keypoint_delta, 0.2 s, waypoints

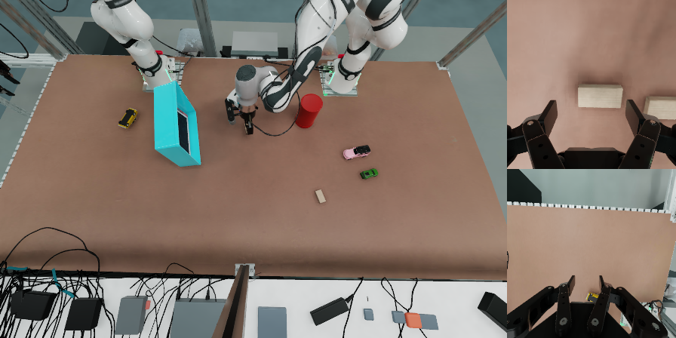R -941 630 545, 0 100 0, -1 0 100, 55. L -25 886 527, -1 100 -1, -19 1 98, 80. Camera 931, 1 95 32, 100 -1 0

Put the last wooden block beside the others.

R500500500500500505500500496 L545440464504500497501501506
